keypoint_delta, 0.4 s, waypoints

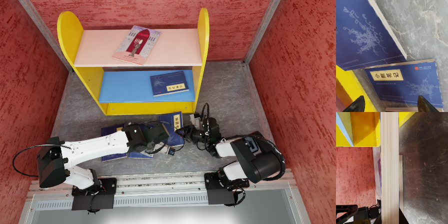R 30 842 354, -88 35 33, 35 93 -5, 11. L -86 804 288, 12 93 35, -35 37 -86, 63. Camera 919, -2 87 49, 100 2 0

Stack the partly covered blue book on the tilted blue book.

R499497500503506501495486503 L499504496499498495496507489
